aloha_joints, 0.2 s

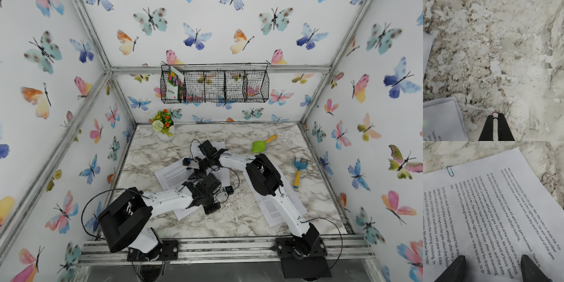R joints 43 147 113 -21 -39 -45, 357 178 16, -11 77 -63, 99 17 3, 60. L joints -52 85 42 -21 12 19, 173 38 50, 11 -44 -89, -96 -28 2, 7. Camera -122 73 873, 63 -2 -77, -2 -100 0
[-0.899, 1.487, 0.727, -0.366, 0.201, 0.329, 0.07, 0.755, 2.571, 1.966, -0.368, -0.682, -0.779, 0.64]

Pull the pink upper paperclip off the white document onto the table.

[-0.957, 1.597, 0.736, -0.210, 0.141, 0.219, 0.00, 0.757, 2.578, 1.961, -0.395, -0.640, -0.786, 0.63]
